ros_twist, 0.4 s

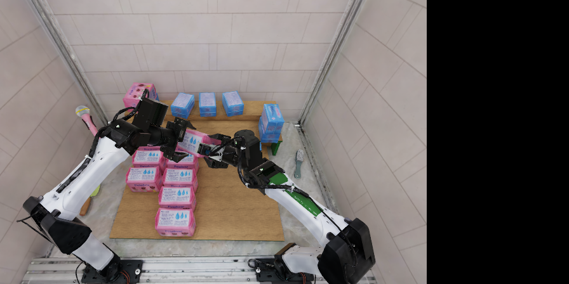R 340 -38 297, 61 74 -30, -68 29 -67, 69. L 347 26 320, 42 -60 -68, -67 30 -68, 92. Camera -105 -59 860, 64 0 -77, -1 -100 -1

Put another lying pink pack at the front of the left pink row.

right_twist: {linear: {x: 0.000, y: 0.000, z: 0.000}, angular: {x: 0.00, y: 0.00, z: 0.00}}
right_gripper: {position: 0.028}
left_twist: {linear: {x: 0.002, y: -0.005, z: -0.006}, angular: {x: 0.00, y: 0.00, z: 0.00}}
left_gripper: {position: 0.093}
